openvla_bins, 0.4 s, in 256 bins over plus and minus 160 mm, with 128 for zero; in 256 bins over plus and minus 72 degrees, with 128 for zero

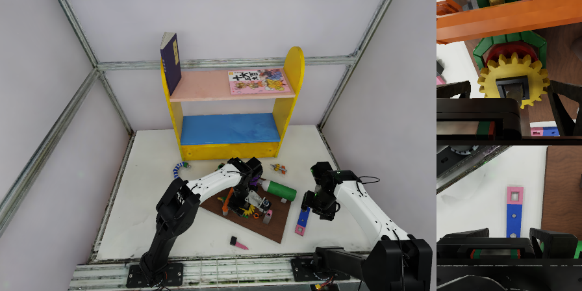R 370 264 782, 3 66 75, -89 -33 32, 61. L 113 252 832, 23 75 63, 57 -62 53, 87. Camera 877, -2 -65 -76

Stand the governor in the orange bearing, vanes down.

127 145 150 129 127 127 169 92 105 101 129 114 111 237
